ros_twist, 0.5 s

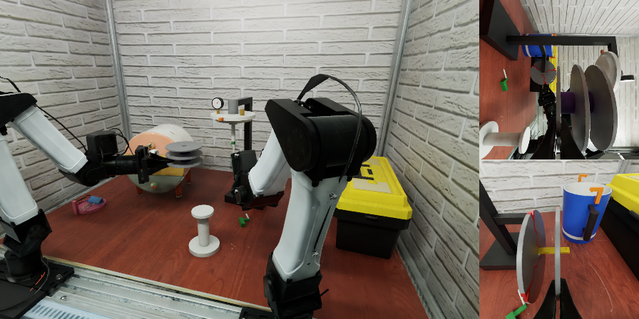R 345 -209 129, 92 -19 -35, -20 -98 0, 4. L 307 92 202, 44 -90 -1, 1 0 100, 4. Camera -350 -300 462, 92 24 -32, 25 -97 0

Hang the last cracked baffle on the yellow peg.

right_twist: {linear: {x: 0.001, y: 0.001, z: 0.000}, angular: {x: 0.00, y: 0.00, z: 0.00}}
right_gripper: {position: 0.000}
left_twist: {linear: {x: 0.000, y: 0.000, z: 0.000}, angular: {x: 0.00, y: 0.00, z: 0.00}}
left_gripper: {position: 0.000}
